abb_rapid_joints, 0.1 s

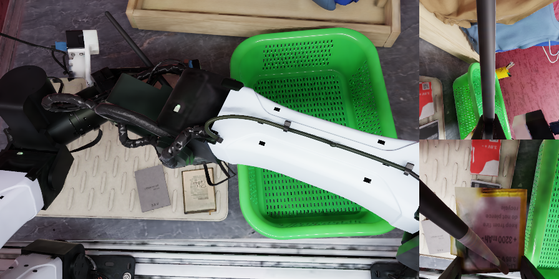R joints 66 118 109 -73 12 55, 207 72 135, 26 2 -96, 16 -99 2, 61. L joints -5 64 23 25 45 -57, 304 157 188, 62 -77 -19, -18 -37 91, 10. Camera 7 11 705, 34 9 -94, 3 -100 -8
T_ROB_R: MoveAbsJ [66.0,117.8,108.9,-73.1,12.2,55.4], vmax, fine, tool0;
T_ROB_R: g_MoveTo 60.7;
T_ROB_L: MoveAbsJ [-5.5,63.9,23.4,24.9,44.7,-57.2], vmax, fine, tool0;
T_ROB_L: g_MoveTo 9.8;

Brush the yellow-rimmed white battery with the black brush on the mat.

T_ROB_R: MoveAbsJ [66.0,117.3,108.6,-73.5,12.0,55.4], vmax, fine, tool0;
T_ROB_R: g_MoveTo 49.7;
T_ROB_L: MoveAbsJ [-6.1,61.4,22.7,23.1,44.0,-57.7], vmax, fine, tool0;
T_ROB_L: g_MoveTo 0.0;
